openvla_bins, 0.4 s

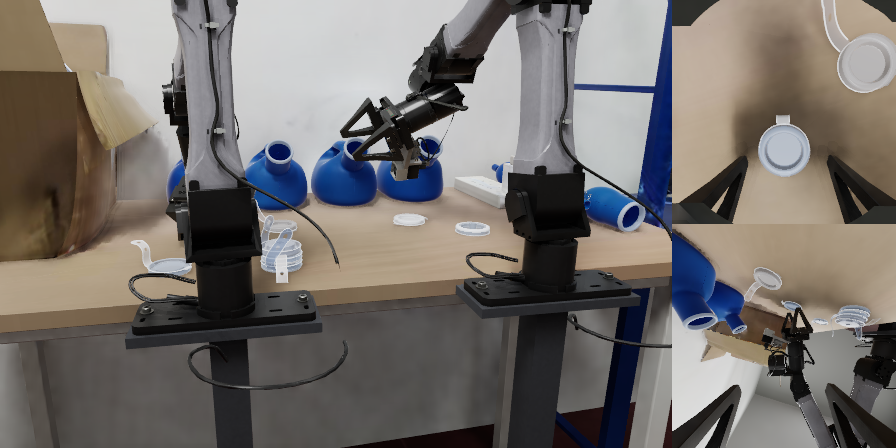R 31 -140 920, -90 43 4, 21 53 -82, 90. L -205 7 917, 4 78 62, 100 1 -7, 89. Camera 276, 0 -96 -26

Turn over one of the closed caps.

128 128 128 128 128 128 250 128 128 128 127 128 128 248
